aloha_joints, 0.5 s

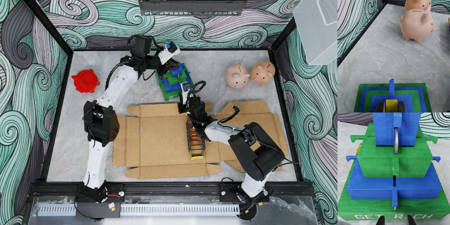R joints 35 112 50 37 15 7, 435 -55 83, 86 29 -41, 31 -95 -1, 20. L joints -20 141 128 -30 43 30, 538 -20 167, 27 -83 -49, -94 -33 3, 12. Camera 39 10 893, 35 0 -94, 0 -100 0
[-0.353, 2.456, 2.239, -0.526, 0.742, 0.520, 0.12, 0.616, 1.962, 0.870, 0.639, 0.255, 0.129, 0.21]

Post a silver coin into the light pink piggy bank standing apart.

[-0.354, 2.423, 2.217, -0.504, 0.753, 0.518, 0.00, 0.616, 1.962, 0.870, 0.639, 0.255, 0.129, 0.21]
